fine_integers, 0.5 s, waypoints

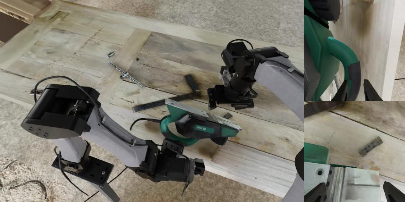R 324 -103 140, 11 6 -99, 34 -94 -2, 92. L 171 6 41, 76 -22 -61, -62 -1 -78, 27. Camera -118 -1 705, 55 20 -81, 34 -94 0
32438,-10306,13988,-30489,-5404,-1873,9167,17075,623,4098,-16587,18194,-10328,2686

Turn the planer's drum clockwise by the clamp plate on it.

31570,-10157,10521,-30828,-5272,-991,9200,17138,1201,3411,-16556,18296,-10038,2648
